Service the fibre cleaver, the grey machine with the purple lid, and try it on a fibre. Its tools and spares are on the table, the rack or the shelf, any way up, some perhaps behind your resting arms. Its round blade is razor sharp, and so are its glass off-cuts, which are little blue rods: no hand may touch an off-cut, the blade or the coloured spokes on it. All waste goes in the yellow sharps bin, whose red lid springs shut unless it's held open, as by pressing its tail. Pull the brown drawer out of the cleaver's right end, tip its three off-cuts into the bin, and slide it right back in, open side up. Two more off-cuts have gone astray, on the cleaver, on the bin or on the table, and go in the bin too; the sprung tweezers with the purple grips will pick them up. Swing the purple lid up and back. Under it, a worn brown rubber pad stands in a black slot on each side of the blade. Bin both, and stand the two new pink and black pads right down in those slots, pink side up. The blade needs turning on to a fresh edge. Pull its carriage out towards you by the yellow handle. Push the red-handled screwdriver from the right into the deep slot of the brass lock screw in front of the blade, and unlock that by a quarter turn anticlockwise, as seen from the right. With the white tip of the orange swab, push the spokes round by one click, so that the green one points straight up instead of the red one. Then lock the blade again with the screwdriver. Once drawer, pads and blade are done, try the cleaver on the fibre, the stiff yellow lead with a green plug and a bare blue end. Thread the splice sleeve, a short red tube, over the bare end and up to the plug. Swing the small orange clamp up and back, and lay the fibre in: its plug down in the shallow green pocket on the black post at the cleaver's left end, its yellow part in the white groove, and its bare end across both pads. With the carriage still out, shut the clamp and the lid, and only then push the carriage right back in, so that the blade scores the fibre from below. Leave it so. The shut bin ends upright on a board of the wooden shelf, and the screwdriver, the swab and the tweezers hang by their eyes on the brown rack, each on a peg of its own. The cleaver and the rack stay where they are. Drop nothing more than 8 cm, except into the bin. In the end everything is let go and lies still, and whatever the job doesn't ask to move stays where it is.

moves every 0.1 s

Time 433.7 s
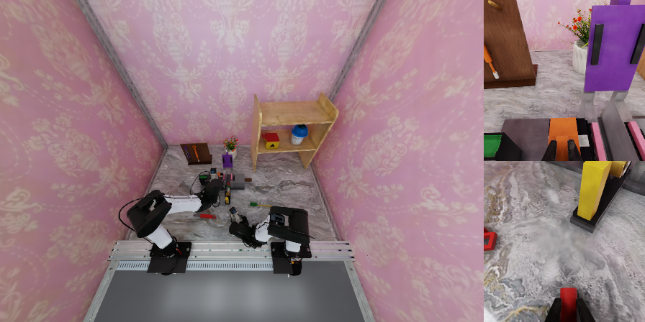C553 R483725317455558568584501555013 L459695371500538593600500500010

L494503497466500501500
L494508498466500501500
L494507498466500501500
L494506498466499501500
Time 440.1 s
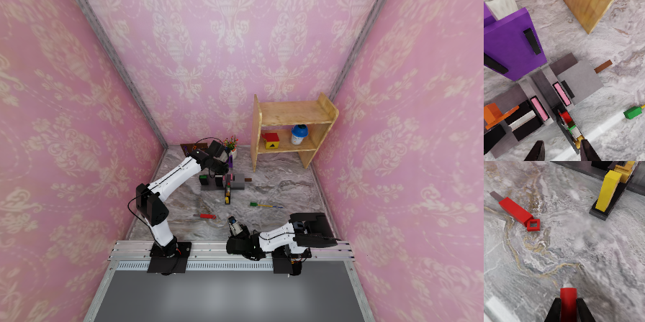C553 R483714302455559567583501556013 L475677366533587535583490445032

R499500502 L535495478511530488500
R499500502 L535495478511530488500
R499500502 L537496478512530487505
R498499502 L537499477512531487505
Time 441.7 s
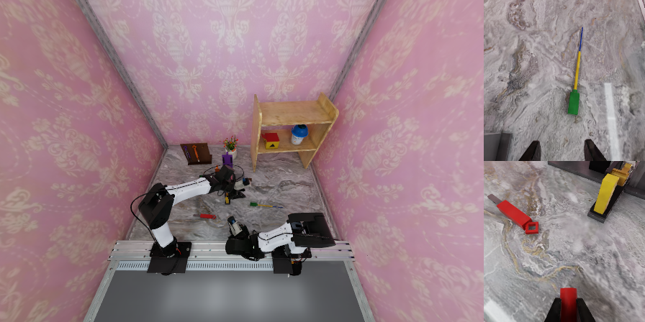C553 R483714302455558568584500555013 L503700341573568499504495400040

L521519484506517490500
L519519484505516491500
L513512487504512493500
L512509490503509494500
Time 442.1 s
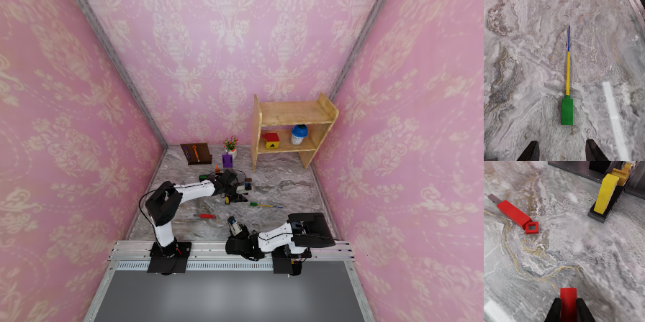C553 R483714302455558568584500555013 L506705338575565494493498400041

L511508492502507494500
L510511492501506495500
L509513492500505496500
L508512491500505496500
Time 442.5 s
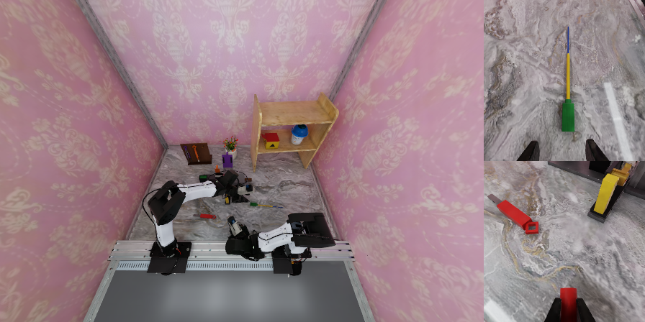C553 R483714302455558568584500555013 L508707338576564493492500400041

L508511492500505496500
L508512492499504496500
L507510492499504496500
L505508492499504496500
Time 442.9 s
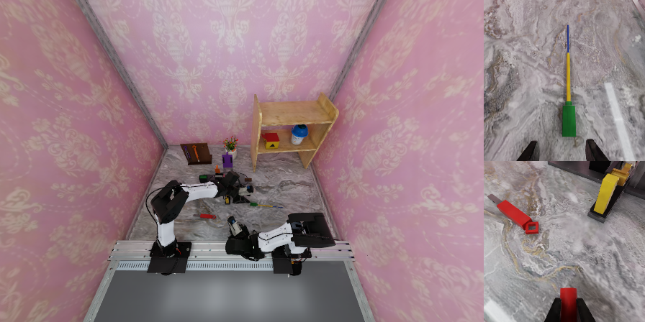C553 R483714302455558568584500555013 L510710338577564493491500400041

L504505491499504496500
L503504492499504497500
L503504491499504497500
L503504491499504497500
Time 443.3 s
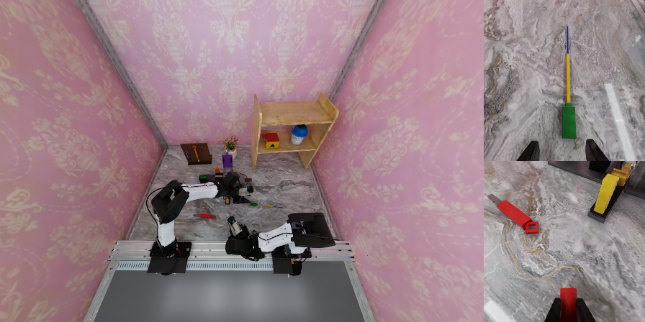C553 R483714302455558568584500555013 L510710338577563493490501400041

L502504492499503498500
L502502495499502498500
L501500498
hold
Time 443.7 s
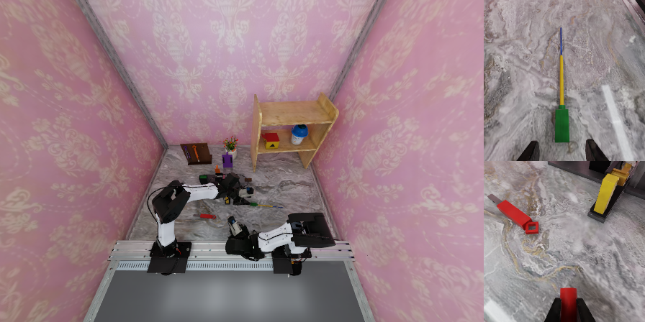C553 R483714302455558568584500555013 L510711336578561490488500401041

hold
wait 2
L504506502
L507512502501500499500
L510518502501500500495
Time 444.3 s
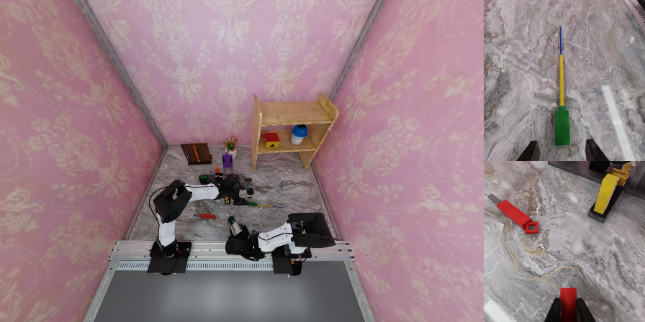C553 R483714302455558568584500555013 L511713336578561490487500401040

L510518501501500500495
L509515502
L508510503
L507508504
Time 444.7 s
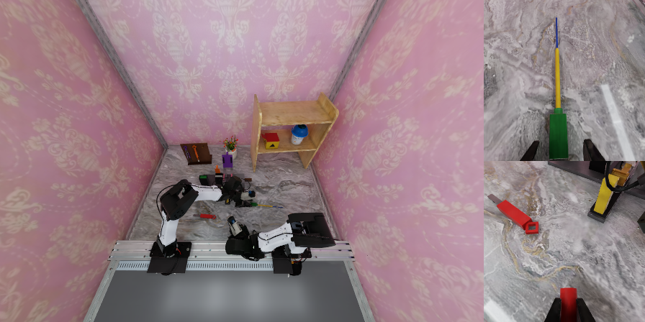C553 R483714302455558568584500555013 L513719335578561488486499401037

L506506504
L505505504
L504506504
L504507504
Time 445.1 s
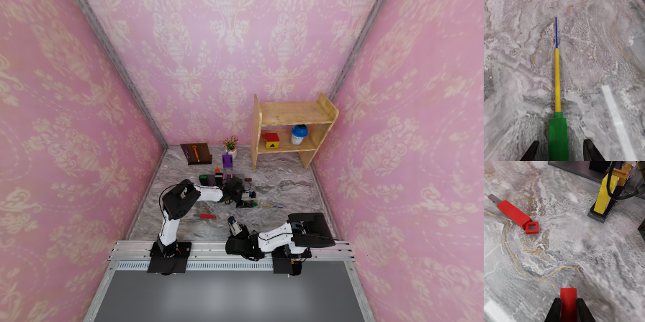C553 R483714302455558568584500555013 L515721335579561488486500401037

L504508503
L503507503
L502504504
L501502504
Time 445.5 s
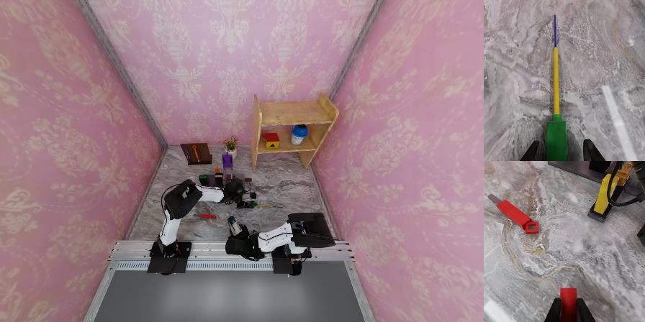C553 R483714302455558568584500555013 L516722334579560488485500401037

L500502505500497502500
L500502504500498502500
L499502504500498502500
L500502504
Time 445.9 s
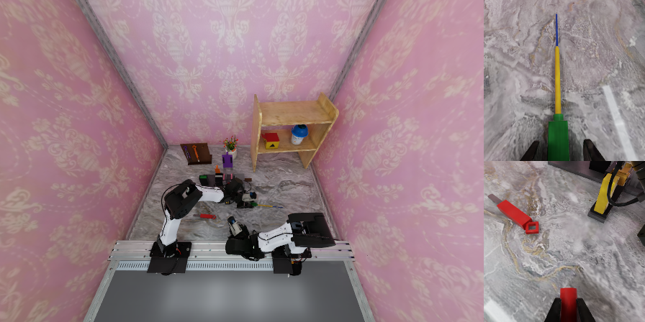C553 R483714302455558568584500555013 L515722335579561489486500401037

L500501503
L500500502
L501498502
L501497502
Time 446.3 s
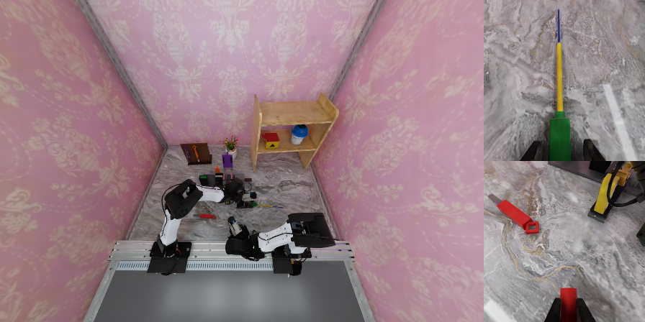C553 R483714302455558568584500555013 L515723335578562490487499401037

L501498501
hold
L500500500500500500473
L500500500500500500473
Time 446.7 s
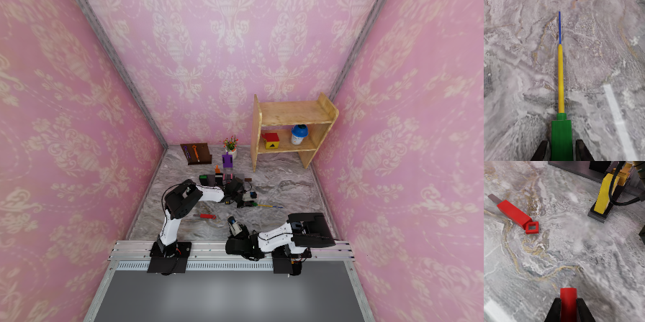C553 R483714302455558568584500555013 L516723335578562490487500401021

L500500500500500500486
L500499500500500500493
L500499500500500500493
L500500500500500500493
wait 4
R501489501 L498483498
R502477501 L496466497
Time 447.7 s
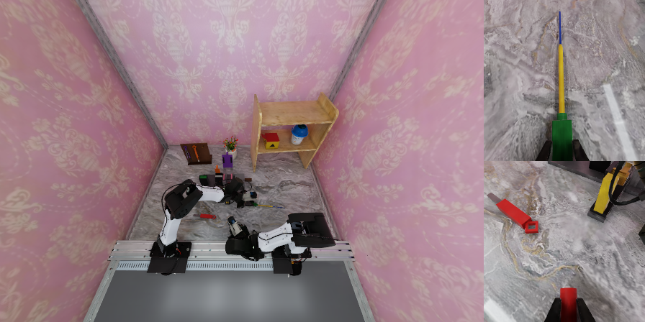C553 R483713302456558568584499555013 L515723335577562489487499401017

R505461502498498501500 L480453494503502499490
R509450503497497502500 L467442493508504497490
R518451504495494501500 L454442489515506493490
R525457504495491498500 L443453486517507493490
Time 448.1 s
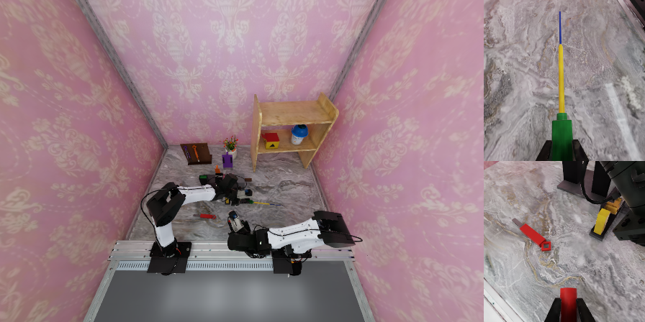C553 R484696302449557564581508558013 L506707333579561493486507401017

R530470504494488496500 L444470484516507494490
R529479502493486496500 L451479485515507494490
R528485500492485496500 L456483486515507494490
R526490498491483497500 L457490486515507494490
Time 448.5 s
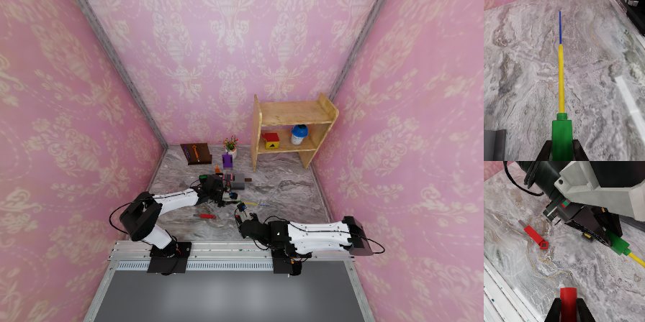C553 R493687305443560555576514564013 L489701331581559499484521403017

R525491496490481499500 L457494486515507494490
R525492494490480500500 L457497486515507494490
R515495491493483500500 L471496489512506494490
R513499488493481501500 L473499489512507494490
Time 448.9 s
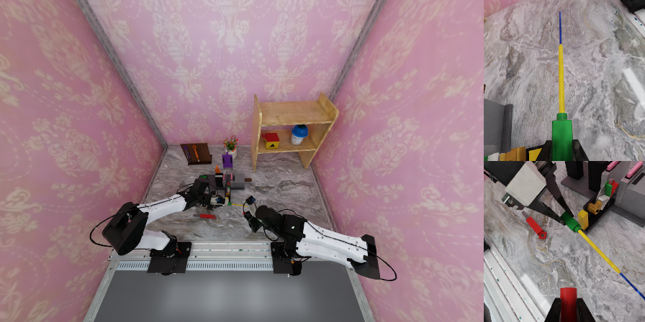C553 R501685306437564543569521570013 L476702329582556504483531406017

R513502489492480502500 L472504487513508493490
R519501494491481503500 L464510486514507493490
R514499490493482504500 L472506487513507493490
R517505485491476505500 L476505488514508493490
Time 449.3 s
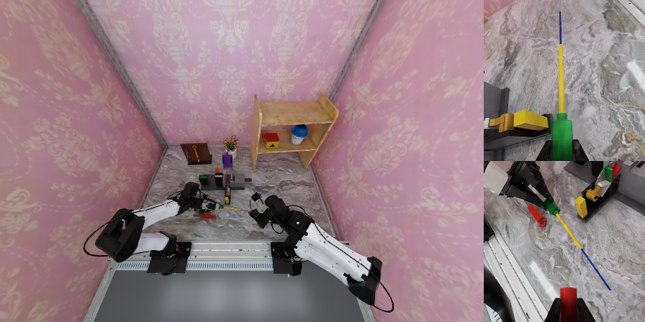C553 R509687308433568531562528573013 L465707326584554507482538409017

R522509485489472507500 L477506489515509493490
R518505489492478507500 L482504490512508494490
R512509482493474509500 L492499491509507494490
R508512477494471511500 L501494492506507495490
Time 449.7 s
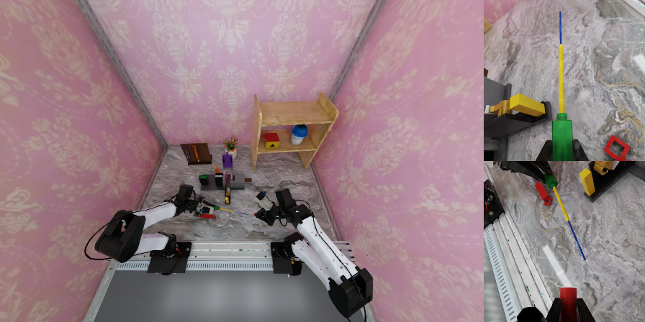C553 R517692308429569513551539576013 L460710326585551508480547414017

R512519486495478511500 L502495492504505495490
R508522487497482510500 L501496493502503496490
R500514485501485510500 L500496493502503496490
R493512488502489510500 L500496495501502497490
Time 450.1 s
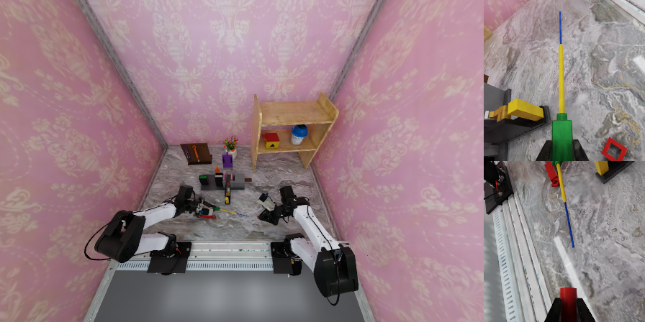C553 R521699307425566499539545580013 L460709324587549506479549415017

R490511494501493509500 L500496497
R488513496500495508500 L501498499
R489508498500497507500
R488504499500498508500
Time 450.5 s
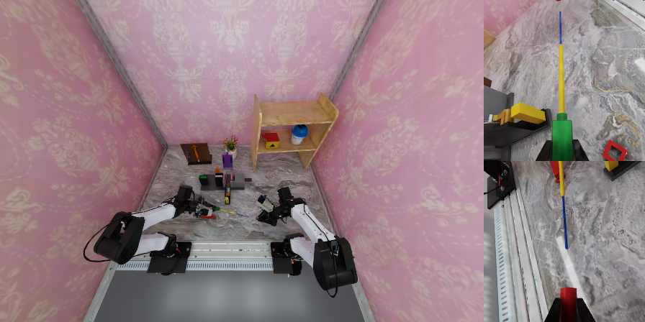C553 R519703307423564496534545582013 L460708324588547506479550416017

R488501499499499508500
R488501498498499507500
R488501497497499507500
R488501498496500507500
